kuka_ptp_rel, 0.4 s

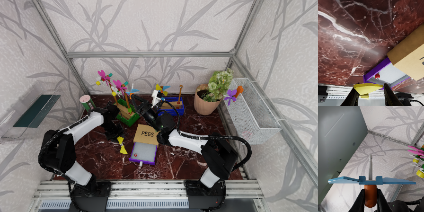R joints 50 92 56 68 -2 76, 300 57 426, 53 67 51, 51 23 -83, 17. L joints -17 93 67 -64 16 -50, 252 176 107, -10 -26 -96, 55 -82 17, 34. Camera -134 -61 878, 65 0 -76, -1 -100 0

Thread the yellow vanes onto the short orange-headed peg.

R: PTP_REL {A1 0.00, A2 0.00, A3 0.00, A4 0.00, A5 0.00, A6 -0.10}
R: GRIP(0.0)
L: PTP_REL {A1 -2.82, A2 -16.30, A3 -7.27, A4 7.76, A5 -2.91, A6 -3.47}
L: GRIP(0.0)
